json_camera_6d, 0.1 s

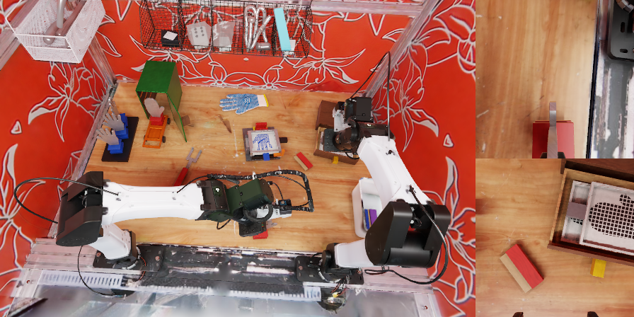R 304 -52 836, 1 1 100, 100 5 -1, 40. L 75 182 738, 53 41 74, 7 86 -51, 5. Camera 857, 2 -50 -86
{"right": {"position": [0.304, -0.052, 0.836], "rotation": [0.054, -0.999, 0.007, 0.999, 0.054, -0.009], "gripper": 0.040}, "left": {"position": [0.075, 0.182, 0.738], "rotation": [0.846, -0.321, -0.426, 0.065, 0.855, -0.514], "gripper": 0.005}}

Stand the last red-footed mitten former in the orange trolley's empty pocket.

{"right": {"position": [0.304, -0.052, 0.836], "rotation": [0.055, -0.998, 0.008, 0.998, 0.055, -0.010], "gripper": 0.040}, "left": {"position": [0.019, 0.115, 0.737], "rotation": [0.770, -0.494, -0.405, 0.287, 0.834, -0.472], "gripper": 0.000}}
